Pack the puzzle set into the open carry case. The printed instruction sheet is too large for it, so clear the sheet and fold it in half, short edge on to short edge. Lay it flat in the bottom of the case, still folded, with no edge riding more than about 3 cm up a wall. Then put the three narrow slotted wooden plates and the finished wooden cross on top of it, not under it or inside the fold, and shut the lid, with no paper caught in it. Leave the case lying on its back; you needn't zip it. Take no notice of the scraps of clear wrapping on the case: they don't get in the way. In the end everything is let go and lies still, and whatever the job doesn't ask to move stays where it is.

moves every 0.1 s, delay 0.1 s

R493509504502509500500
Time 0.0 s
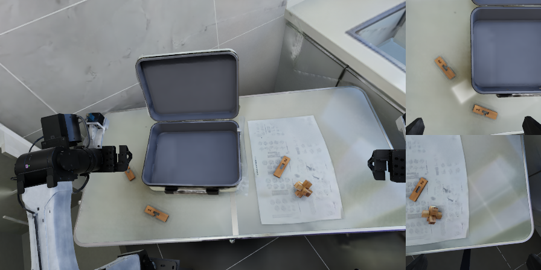C559 R591648305505590544599500488095 L414643321508587548600495493095

R486518508503518500500
R472536510503526502500
R466544510503533503500
R463553510503537504500
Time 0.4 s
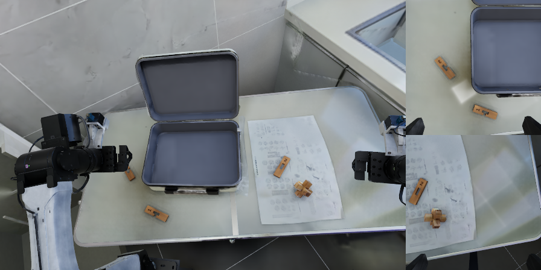C559 R581660307510591540597500476095 L414643321508587548600495493095

R462556512503539504500
R462559512502539503500
R461562512501539503500
R462563510500538503500
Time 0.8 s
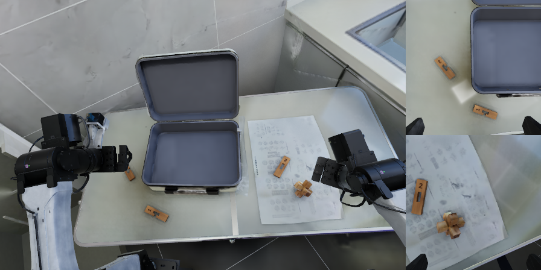C559 R566680309518593531586500450095 L414643321508587548600495493095

R463561507500537502500
R471545505500528501500
R479533502500520500500
R492516499501513499500
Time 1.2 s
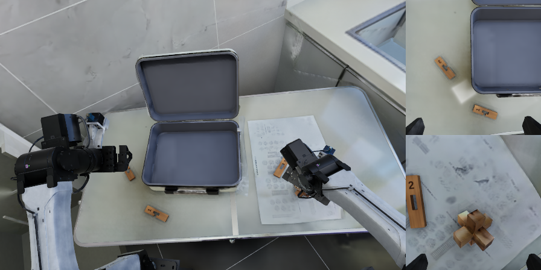C559 R553698311523595522571499430095 L414643321508587548600495493095

R500506498502508498500
R505502497501505497500
R506502496500504497500
R506502495499502496500
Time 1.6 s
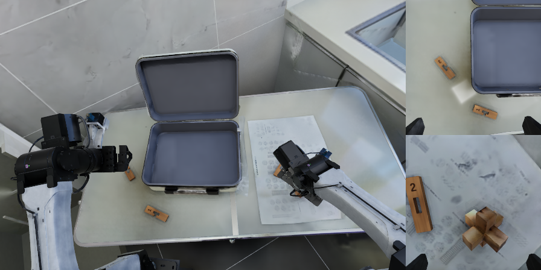C559 R552699312522595523567502426095 L414643321508587548600495493095

R506502495499502496500
R506502495499501496500
R505502496498501497500
R504502497
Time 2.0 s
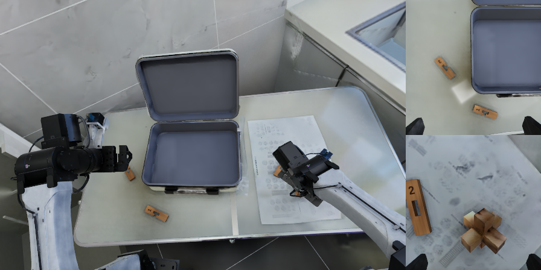C559 R553699312525594523566501425095 L414643321508587548600495493095

R502501497
R501501498
hold
hold
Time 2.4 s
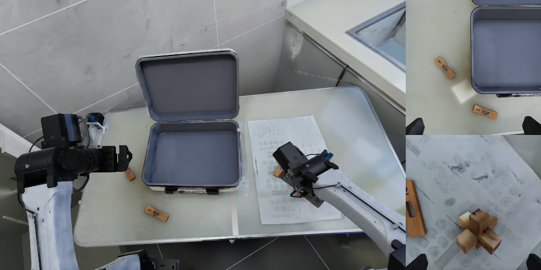C559 R554699311526594521566499425095 L414643321508587548600495493095

hold
R499499501
R499498502
R499499502
R499498502
R499498502
R497504501502503502500
R495511499503507502500
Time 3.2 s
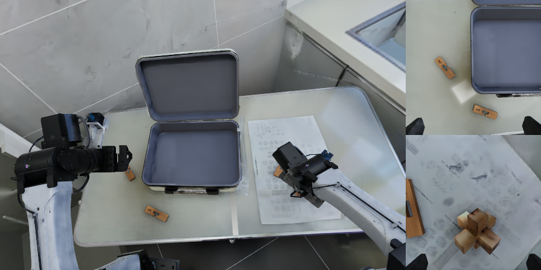C559 R554699311526594521565498424095 L414643321508587548600495493095

R498524504503505502500
R502536509502502501500
R507540510
R507536511
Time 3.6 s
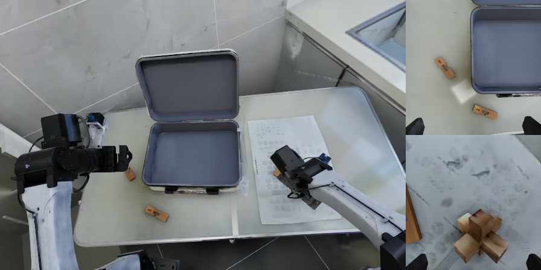C559 R553706311527594520563499422095 L414643321508587548600495493095

R508525508502500501500
R506517504501499501500
R504510502
R503507500
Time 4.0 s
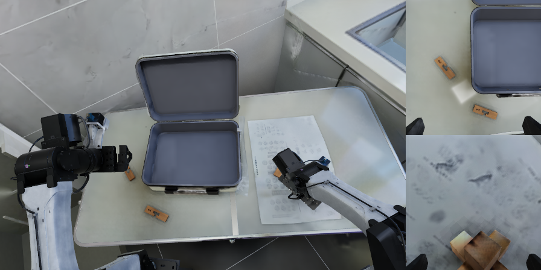C559 R555713313527594520562499421095 L414643321508587548600495493095

R503506499
R503506498
R502504498
R500502499
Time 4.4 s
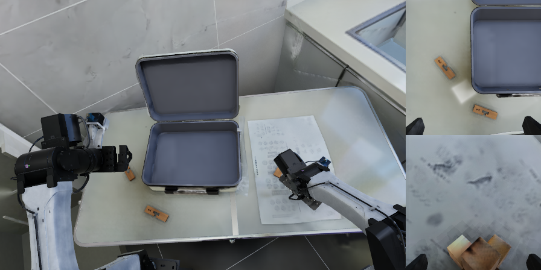C559 R556714313527594521562499422095 L414643321508587548600495493095

hold
hold
hold
R500500499499500500460
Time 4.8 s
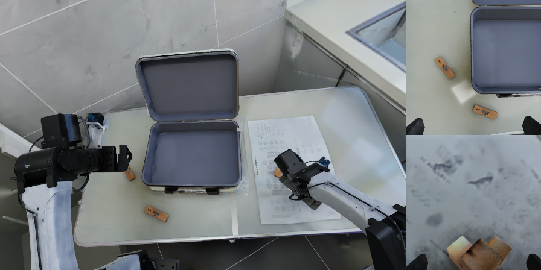C559 R556715313526594521563500422095 L414643321508587548600495493095

R500500499500501500460
R500500500500501500461
R501500500500501500482
R500500500500500500483
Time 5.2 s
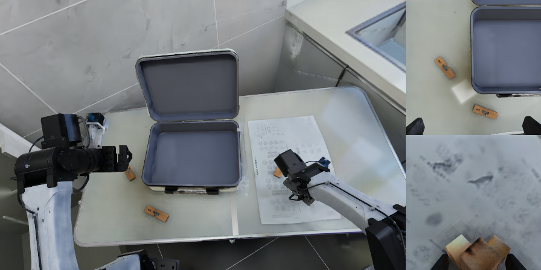C559 R556715313526594521563500422055 L414643321508587548600495493095

R500500499500500500483
R503482495498500499483
R506464491496500498490
R521458506497498498490
R534456525501497500490
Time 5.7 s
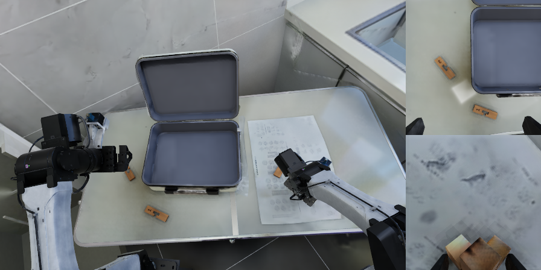C559 R557712312528595517563496422055 L414643321508587548600495493095

R553470539503496501490
R561483543502495501490
R561491544501493501490
R559496548501492500490
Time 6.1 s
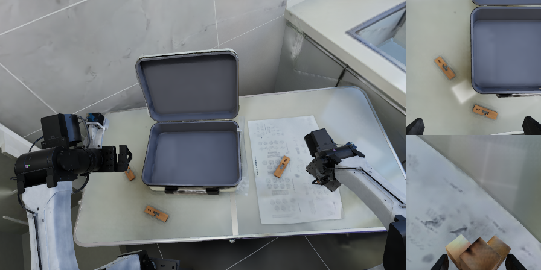C559 R576705320528595516559496419055 L414643321508587548600495493095

R557499550502492500490
R558500551503493501490
R550503548505494500490
R543507546507495500490
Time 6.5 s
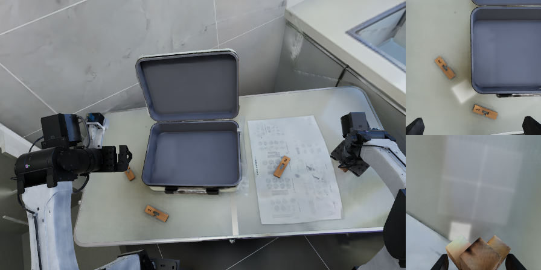C559 R601707333527595514559495419055 L414643321508587548600495493095

R523513535507495499490
R510516527507496499490
R500513518506496499490
R498510511504497500490
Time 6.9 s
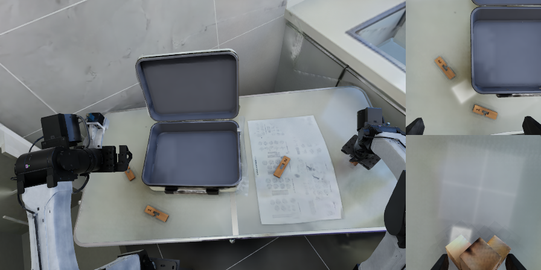C559 R608713339527595516560497420055 L414643321508587548600495493095

R497507506503498500490
R497503507503498500490
R497501507503498500490
R498499508503498500490
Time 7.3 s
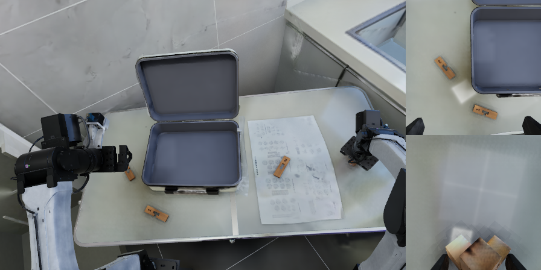C559 R608715339527595517560497420055 L414643321508587548600495493095

R498499507503498500490
R498499507
R498499505
R498499504
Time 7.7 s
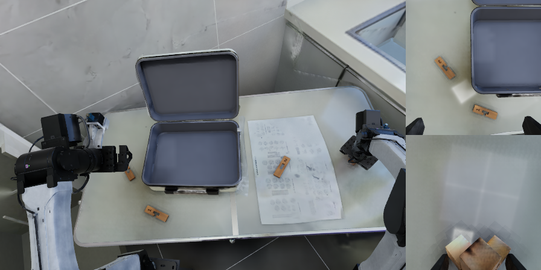C559 R608715340527595518560498420055 L414643321508587548600495493095

R498500502
R498500501
hold
hold
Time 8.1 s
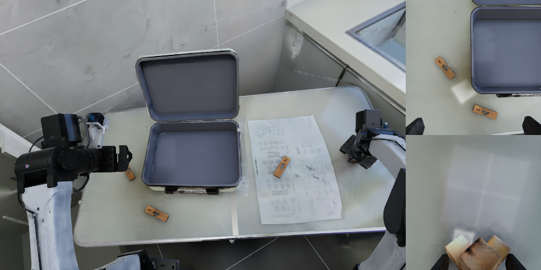C559 R607715341527594520561499421055 L414643321508587548600495493095

hold
hold
R500500500499500500534
R500499500499500500534
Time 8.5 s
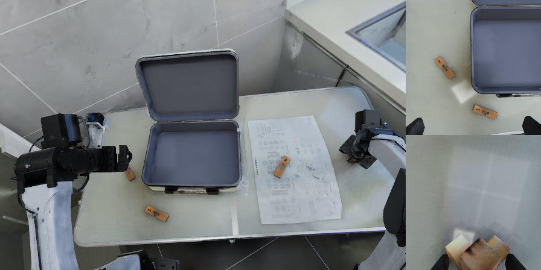C559 R607715341527594520561499421063 L414643321508587548600495493095

R500500500499500500525
hold
R499481493497500500500
R498462486494500501500
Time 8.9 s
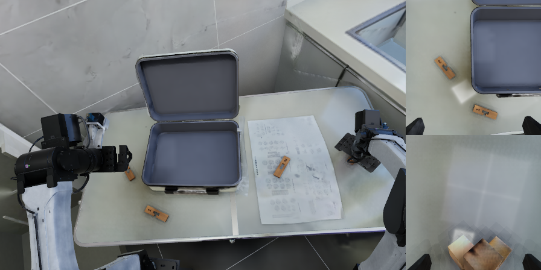C559 R607715340527595519561499421088 L414643321508587548600495493095

R496436484494501501500
R495415483496501501500
R486402483499501500500
R478400480501502499500
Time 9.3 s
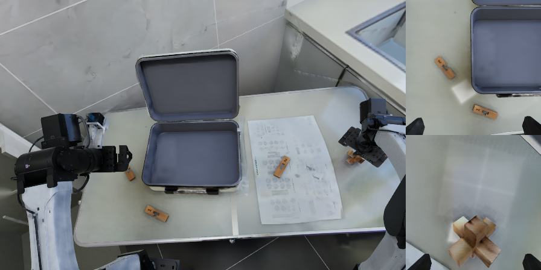C559 R606696340525595515562496422088 L414643321508587548600495493095

R454422480504497498486
R436444480507494496486
R423469478507491495478
R421483481507492495486
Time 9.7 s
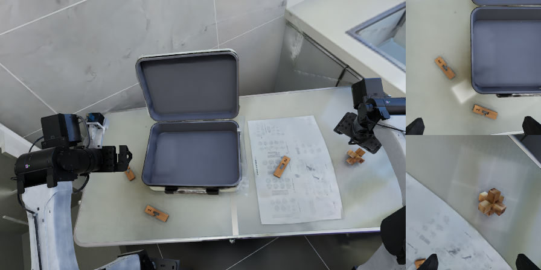C559 R585676339525593525571500429068 L414643321508587548600495493095

R427500485508493496478
R431510491509495496485
R440528496510499498492
R445539503511503501500
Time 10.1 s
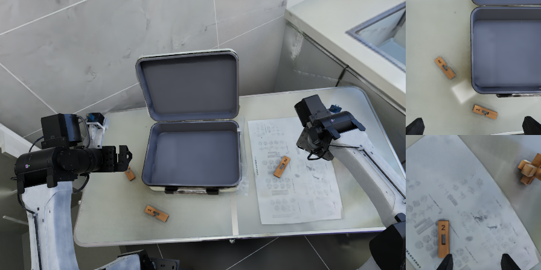C559 R560681334525592529580497440047 L414643321508587548600495493095

R456554509510505502500
R461565513509506502500
R474559508505505500500
R482546502503503499500
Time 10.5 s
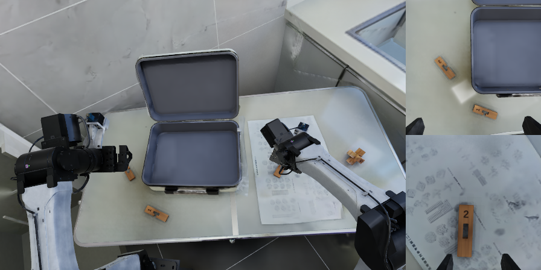C559 R543703333525592531582497443047 L414643321508587548600495493095

R492521504504503499500
R499505506506504500500
R503498507505504500500
R505498504504504499500
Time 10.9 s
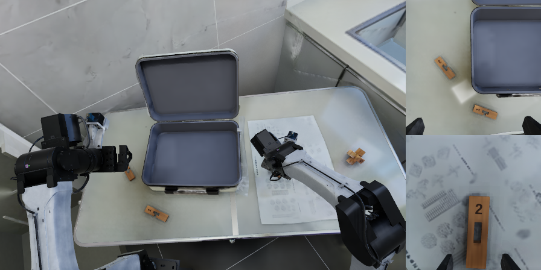C559 R540709333524592532582498443047 L414643321508587548600495493095

R506498502503504498500
R506498502503504498500
R505499501502503499500
R503499501
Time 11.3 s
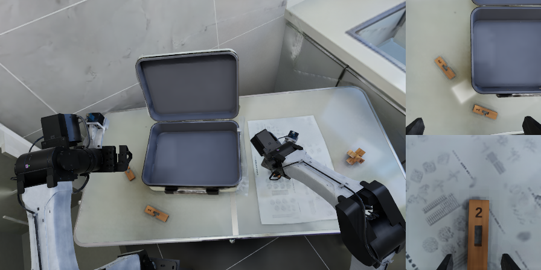C559 R540709334526591533581499441047 L414643321508587548600495493095

R502499500
R501498501
hold
hold
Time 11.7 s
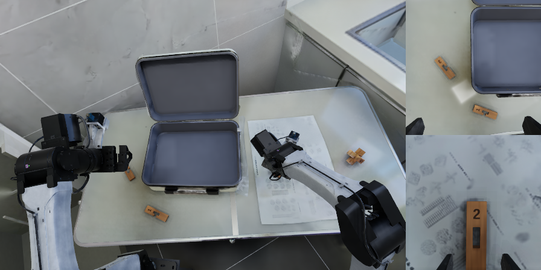C559 R541709334527590533580499440047 L414643321508587548600495493095

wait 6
R497504497501501500500
R493509495502503501500
R495519498502503501500
R496526501
R499525502500501500500
R502524500
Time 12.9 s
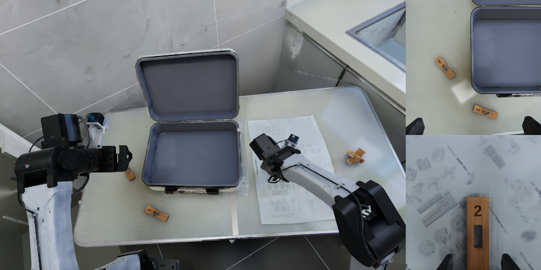C559 R540713333526590535579501438047 L414643321508587548600495493095

R502517499
R502512499
R500509500
R501509499
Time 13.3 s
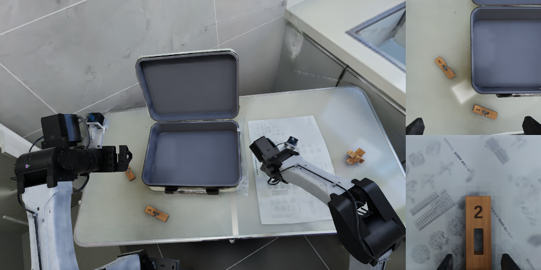C559 R540715333526590535579501438047 L414643321508587548600495493095

R501510498
R502509498498500498500
R502509498498500498500
R501507498
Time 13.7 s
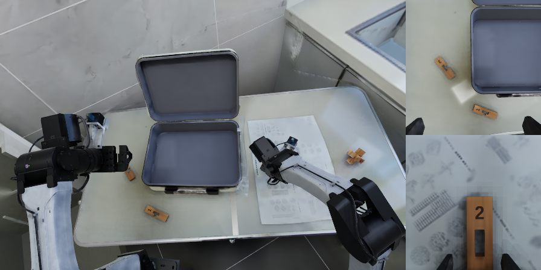C559 R540716333526590534579501438047 L414643321508587548600495493095

R501503499
hold
hold
hold
R500499500500500500466
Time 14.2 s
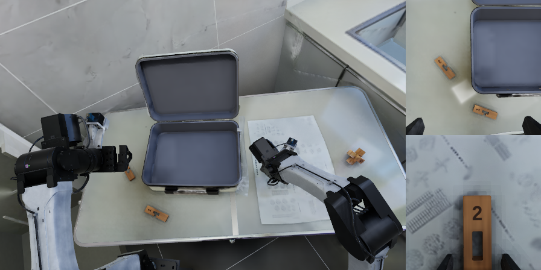C559 R540717333527590533579499438047 L414643321508587548600495493095

R500499500500500500466
R500500500500500500482
R500500500500500500489
R502481497498499499489
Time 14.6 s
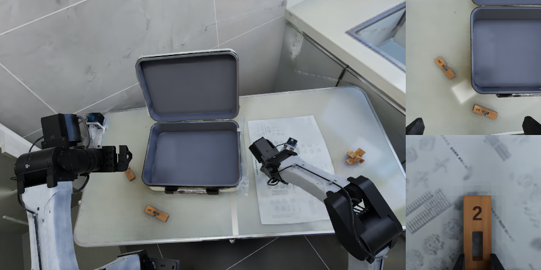C559 R540717333527590533579499438024 L414643321508587548600495493095

R504463494497498498489
R514455511499486500490
R523450530503474502490
R541461543504467503490
R552475550504464503490
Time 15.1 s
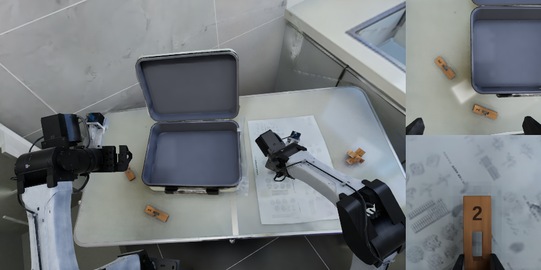C559 R546709336525591534584496447024 L414643321508587548600495493095

R554490547501463502490
R551496544500463502490
R547498544500463503490
R545500547500463504490
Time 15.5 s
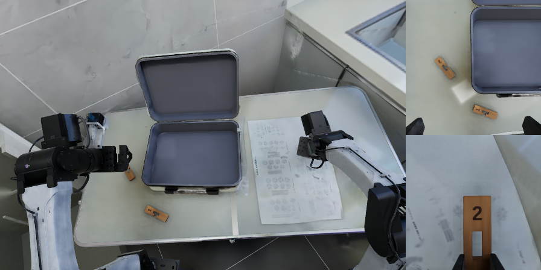C559 R570708347516592536595496468024 L414643321508587548600495493095

R545500549501461505490
R546500547502460505490
R540503543503465504490
R532507538504471504490
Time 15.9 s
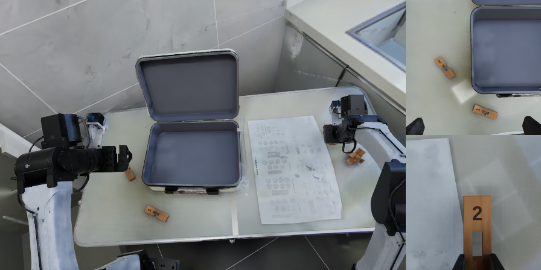C559 R592710361505593538600497494024 L414643321508587548600495493095

R514510527505479503490
R501512520506486503490
R490509511505490503490
R489506509505493504490
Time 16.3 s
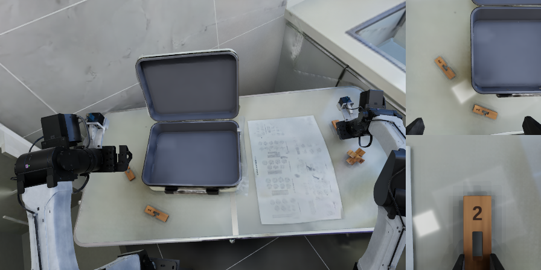C559 R602716367500592538600497508024 L414643321508587548600495493095

R490504506503494504490
R490503506503495504490
R490501506503495504490
R491499506503496503490
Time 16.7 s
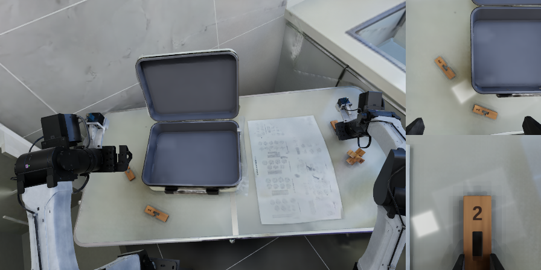C559 R602717367499592539600497509024 L414643321508587548600495493095

R491499506503496503490
R491499506503496504490
R491499505503496503490
R493500503502497502490
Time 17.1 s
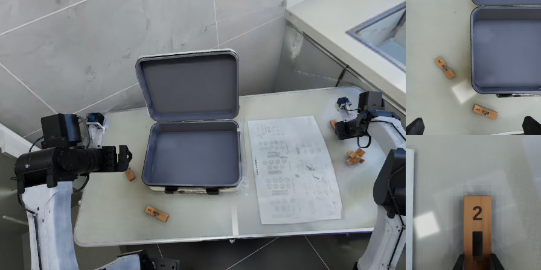C559 R601717368497591541599499511024 L414643321508587548600495493095

R495500502
R498500501
hold
hold
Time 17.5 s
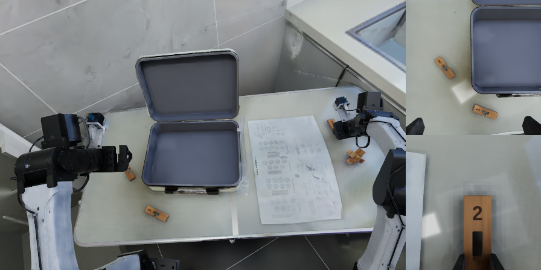C559 R600717369495591542599500513024 L414643321508587548600495493095

hold
R501500500500500500521
R501500500500500500521
R500484496498500500515
